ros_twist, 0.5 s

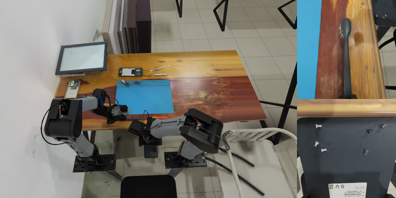R 107 -56 -5, 14 -1 -99, 0 -100 1, 73. L 232 90 32, -3 -70 -71, -100 3 1, 8. Camera -168 -43 890, 52 -1 -85, -4 -100 -1

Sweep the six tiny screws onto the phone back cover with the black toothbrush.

right_twist: {linear: {x: -0.013, y: 0.001, z: 0.043}, angular: {x: -0.01, y: -0.02, z: 0.00}}
right_gripper: {position: 0.067}
left_twist: {linear: {x: -0.001, y: 0.000, z: -0.015}, angular: {x: 0.00, y: 0.00, z: 0.00}}
left_gripper: {position: 0.001}
